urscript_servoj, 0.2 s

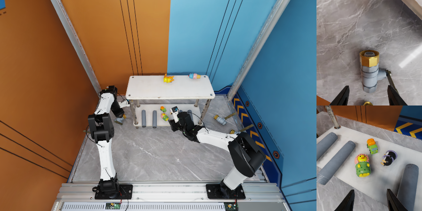R joints 37 96 55 8 9 5, 394 -38 136, 75 37 -54, 45 -89 2, 51. L joints 6 136 125 -72 2 60, 487 353 79, 12 -2 -99, -80 -59 -9, 59. Camera -124 53 893, 65 1 -76, 0 -100 -1
servoj([0.6517, 1.6791, 0.9638, 0.1434, 0.1608, 0.0844]) # right
rq_move(120) # right
servoj([0.1131, 2.3676, 2.1746, -1.2586, 0.0301, 1.0433]) # left
rq_move(99) # left

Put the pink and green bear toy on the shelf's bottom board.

servoj([0.7370, 1.5957, 0.8086, 0.2600, 0.4607, 0.2306]) # right
rq_move(122) # right
servoj([0.1144, 2.3673, 2.1811, -1.2641, 0.0283, 1.0425]) # left
rq_move(97) # left
